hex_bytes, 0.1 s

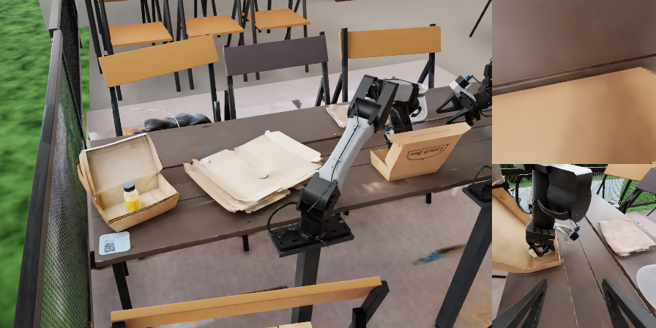R 661 707 1289, -88 47 -3, -4 0 100, 79. L 533 807 1166, 32 89 -33, 93 -23 27, 50. Camera 831, 0 57 82, 100 0 0

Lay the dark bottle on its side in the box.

8008008008008008002707DE80771780780081571F
